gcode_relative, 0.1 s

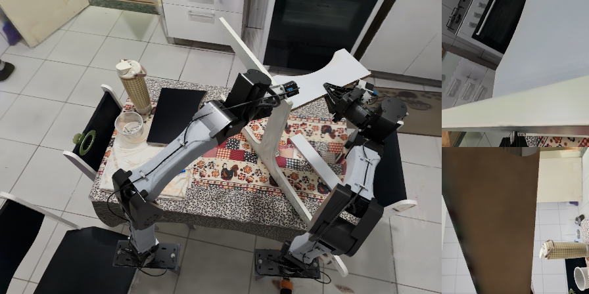R 435 -290 348, 75 66 3, 0 5 -100, 14. L 404 -107 361, 82 -39 -43, -57 -42 -70, 6. Camera -103 -14 925, 49 2 -87, 6 -100 1

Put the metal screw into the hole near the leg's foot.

T1 G91 G1 X0.0 Y0.0 Z0.0 A-0.1 B-0.1 C0.1 S8.3
T2 G91 G1 X0.0 Y0.0 Z0.0 A0.0 B0.0 C0.0 S0.0
